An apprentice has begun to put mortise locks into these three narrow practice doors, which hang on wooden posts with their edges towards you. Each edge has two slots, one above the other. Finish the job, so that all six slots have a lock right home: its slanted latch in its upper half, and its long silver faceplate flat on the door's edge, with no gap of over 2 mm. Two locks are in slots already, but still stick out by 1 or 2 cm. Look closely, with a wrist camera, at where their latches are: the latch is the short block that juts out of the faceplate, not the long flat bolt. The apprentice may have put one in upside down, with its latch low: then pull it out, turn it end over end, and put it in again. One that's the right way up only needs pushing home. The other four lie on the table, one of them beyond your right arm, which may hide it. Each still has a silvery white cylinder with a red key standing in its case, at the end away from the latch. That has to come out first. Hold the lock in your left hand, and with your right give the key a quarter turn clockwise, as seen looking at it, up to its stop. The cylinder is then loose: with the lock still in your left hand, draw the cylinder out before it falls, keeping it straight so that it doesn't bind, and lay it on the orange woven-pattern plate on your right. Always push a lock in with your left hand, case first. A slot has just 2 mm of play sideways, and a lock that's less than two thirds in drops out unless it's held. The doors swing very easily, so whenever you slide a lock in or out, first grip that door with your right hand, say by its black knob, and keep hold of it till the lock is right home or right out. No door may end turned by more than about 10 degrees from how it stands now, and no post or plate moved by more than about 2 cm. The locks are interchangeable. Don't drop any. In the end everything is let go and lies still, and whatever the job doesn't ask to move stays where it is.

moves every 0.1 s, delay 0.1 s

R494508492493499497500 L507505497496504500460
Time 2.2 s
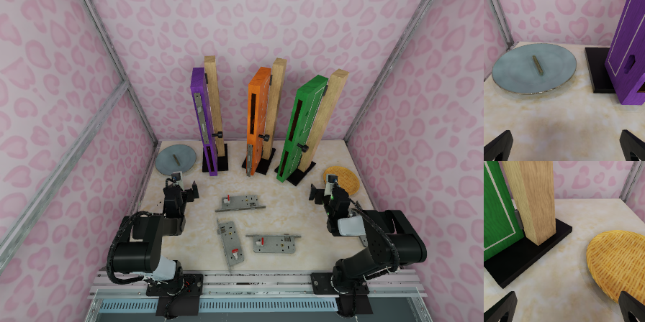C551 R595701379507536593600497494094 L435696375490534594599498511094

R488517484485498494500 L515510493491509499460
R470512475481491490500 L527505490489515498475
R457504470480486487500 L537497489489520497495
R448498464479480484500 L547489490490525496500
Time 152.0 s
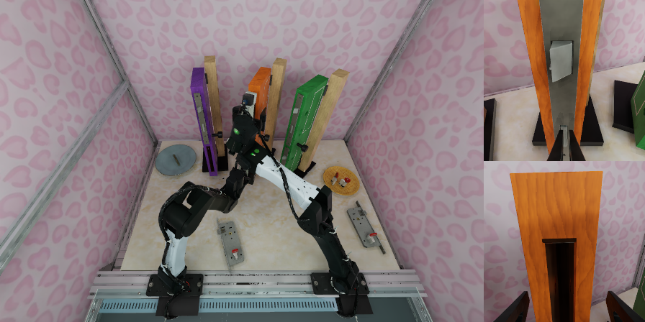C551 R514611406537492593593502463071 L510686397535514592593500464005

R474510446491486490500 L483482471506497495500
R478525440485479487522 L475485461505497495540
R482535437481474487522 L468488453504498495540
R483549436477470490512 L458493457501497495526
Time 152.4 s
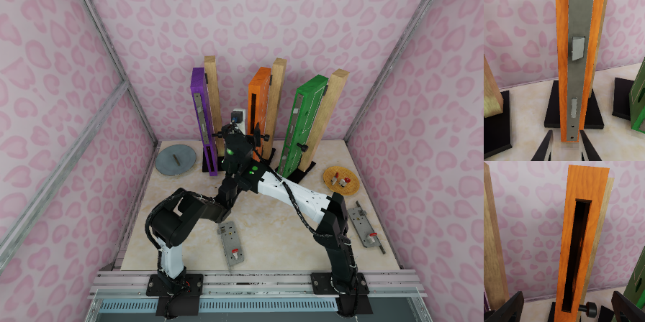C551 R505618388521499598597488479087 L502684386533513594594499467033

R482558437474469494500 L453494466500496495505
R480570439469471496500 L450496479499495494500
R480579439465474496500 L446501487497494494500
R482582438460478497500 L450503493496495493500
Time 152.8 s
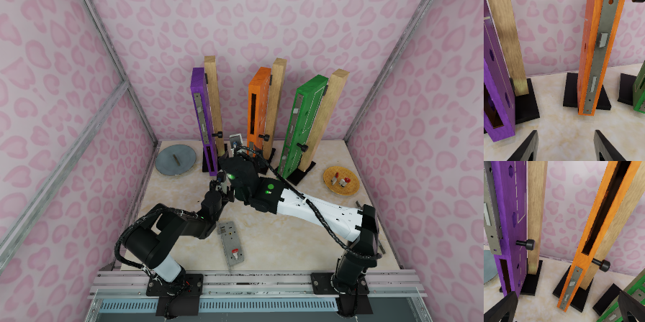C551 R500632368491521597597480513093 L485683374527512595596495473048

R487583435457481498500 L454505496494496492500
R493579433454487498500 L457508501491496491500
R496574431452491498500 L458511504489496490500
R498570431451497496500 L459514509486495488500
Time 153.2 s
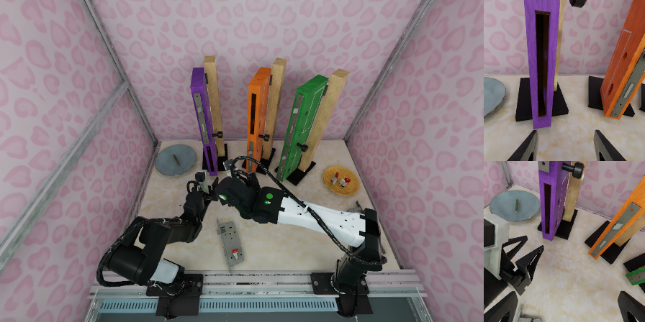C551 R494655349474558578591487539093 L467681374518512598598486484048

R496568432450500494500 L460517513484495487500
R497572434450504489500 L459514520484491484500
R500573435449506486500 L459506528485488482500
R498573441451508485500 L461501534486485479500
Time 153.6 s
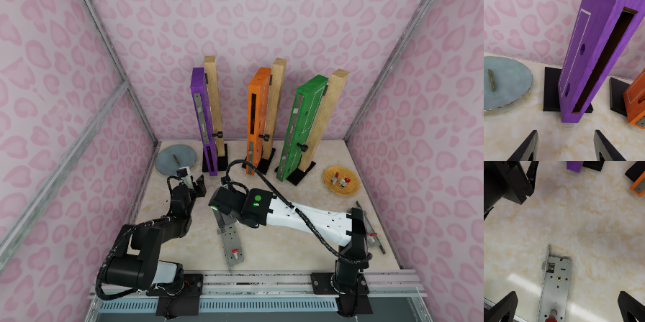C551 R491673331476587543590503543093 L450683377508521597596472499048

R496570446453508485500 L462505538485484478500
R498561462465507487500 L471509537486485480500
R501551476477506490500 L479509535488487482500
R509534486486505491500 L489506528492491487500
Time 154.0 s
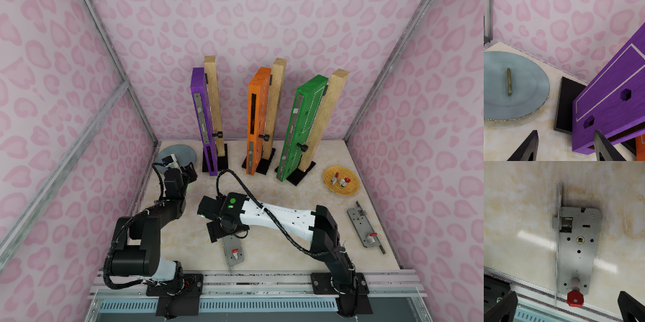C551 R488694318490599507593507536093 L439679389497529596587454516048

R514524492492504492500 L493502523495494491500
R515519495494503492500 L495503514496496495500
R514517496496502492500 L496504508497497497500
R512513497497502494500 L496505505497498499500
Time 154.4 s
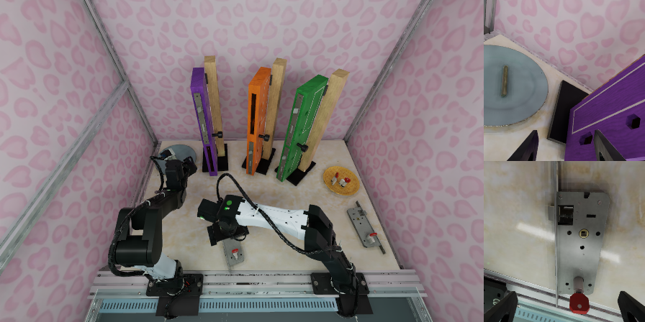C551 R488699316492600500594507533093 L438679395495532595582447522048

R512513497497501493500 L496505505497498500500
R512512497497501493500 L496504505
R512510498497501494500 L496504505
R511510498497501494500 L497503505
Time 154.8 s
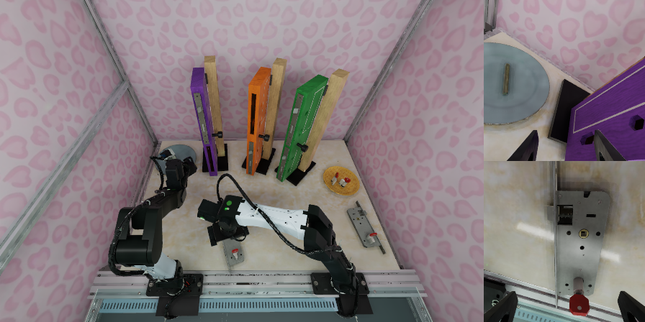C551 R488700316492600500594507533093 L438679395494533594581447524048

R509508498498501495500 L498502503
R506506498499501496500 L499501501
R504503498
R502501499
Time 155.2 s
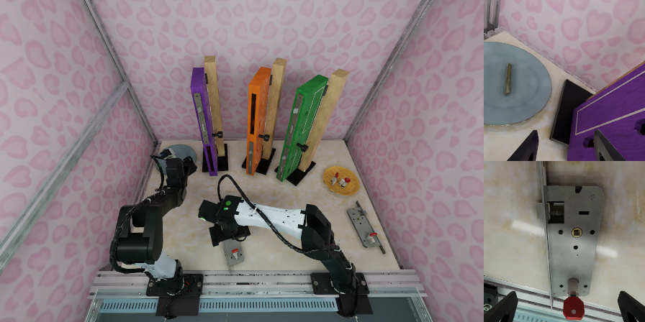C551 R490702315497600498595504532093 L437680396493535594581447525048

hold
hold
R499498499
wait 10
R492509504501500504500
R485520507502500507500
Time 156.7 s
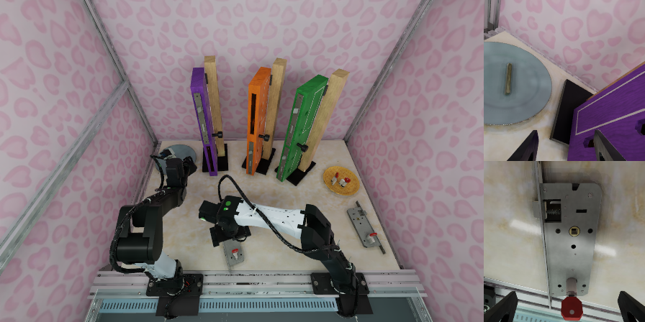C551 R491702315498600498595503531093 L437680396493535594581447525048

R489533505502500505500
R493539502501500503500
R496537502
R496534502
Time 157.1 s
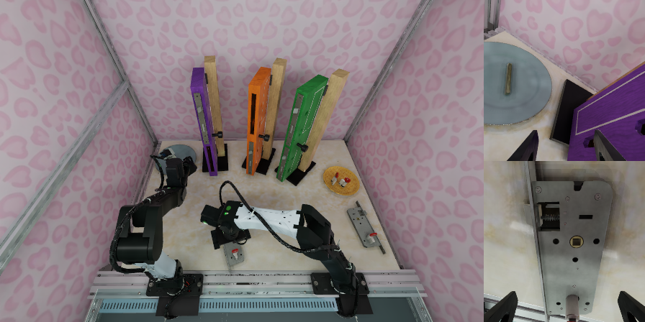C551 R491711315497600498595504531093 L437680396493535594581447525048

R497526501500500501500
R498520501500500500500
R498513501
R499510501
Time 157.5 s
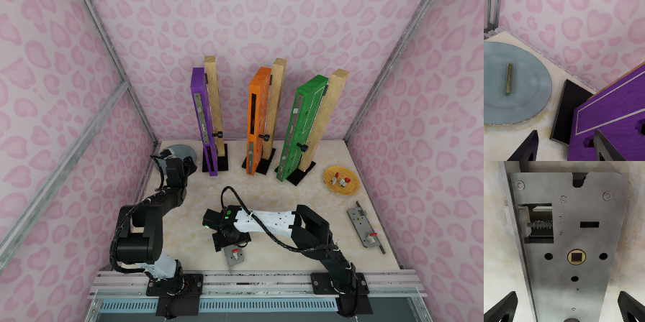C551 R491717315496600498595504531093 L437680396493535594581447525048

R500509501
R500509501
R500509501
R500508501
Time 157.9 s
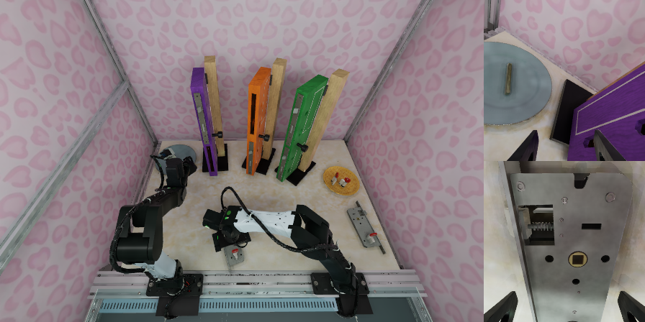C551 R491718315496600499595504531093 L437680396493535594581447525048

R500507500
R501505500
hold
hold
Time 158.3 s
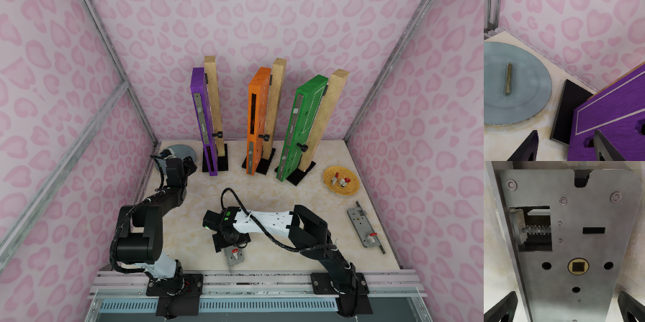C551 R491720315497600498595504531093 L437680396493535594581447525048

hold
hold
R500499501500500500460
R500499501500500500460
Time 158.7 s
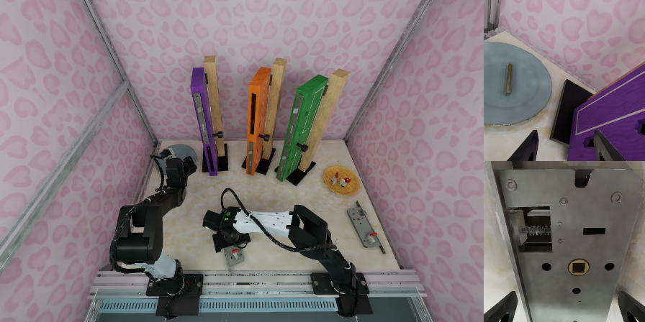C551 R491720315497600498595504531084 L437680396493535594581447525048

R500499501500500500460
R500499501500500500460
R500499501500500500460
R499499501500500500460
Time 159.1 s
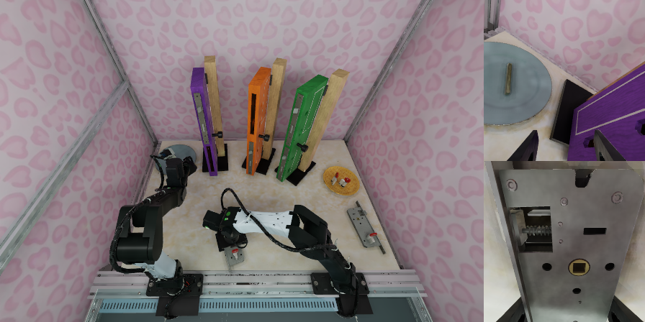C551 R491720315497600498595504531068 L437680396493535594581447525048

R503494499499500498490 L508503488498504497500
R507489498499500497490 L515506476495507493500
R503478497498499499490 L528508455491511490500
R500466496497498501490 L540513439487513487500
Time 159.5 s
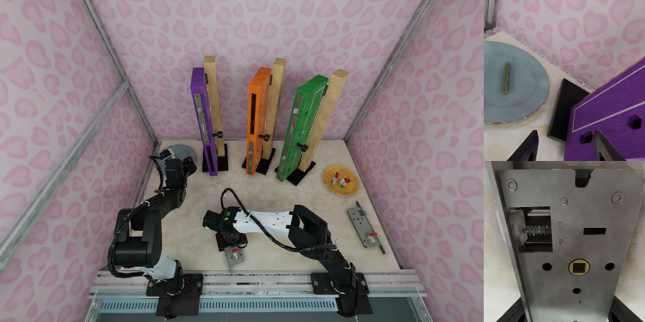C551 R491720315497600498595503531068 L439678393496534594580445523048

R502451502495494508490 L553517433485514485500
R502438508494490517490 L562521434483514485500
R512429520495488523490 L569525437480515485500
R523420528496487528490 L569527439478515485500
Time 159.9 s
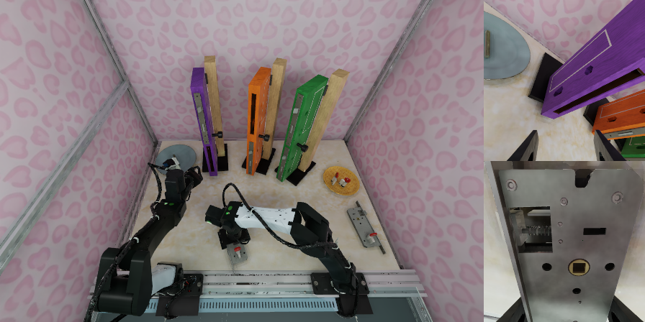C551 R495716316497599490594506534068 L454674375513537592575436515048

R534421533499486530490 L571526442477516486500
R539429534500485531490 L572525443476516487500
R545442532503484530490 L576519448477518486500
R546450531505483530490 L579507454479519485500
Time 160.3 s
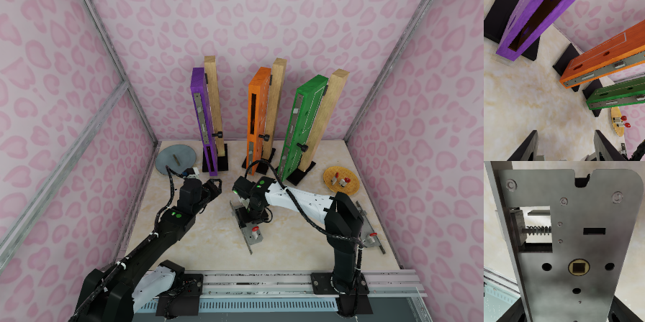C551 R510700330479596485589526537068 L480674359539546580567427509048

R545455529508483531490 L582500465481520484500
R541457529511484532490 L586501472482522483500
R529461524512486529490 L567515485484517489500
R518465520512488525490 L548521495488511494500
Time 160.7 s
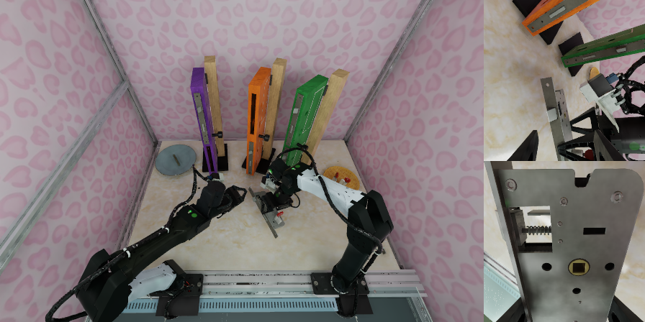C551 R532696343463591484582541540068 L505675349561550561558419508048

R501467511511489520490 L528515500493505497500
R490468502509490517490 L519508500496504498500
R484469496507492515490 L513501498498503498500
R483469495506494515490 L510499497498503498500
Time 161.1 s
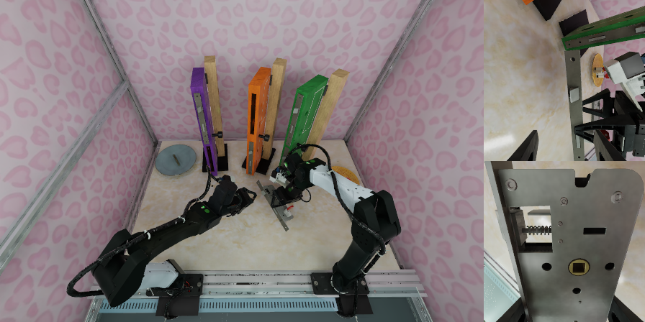C551 R539695348457589486577545546068 L512681349565554554557419512048

R483470495506495514490 L509500496498503499500
R483470496505496513490 L508501496498503499500
R483469497506496513490 L508502496498503499500
R483469497506496513490 L507503495498503499500
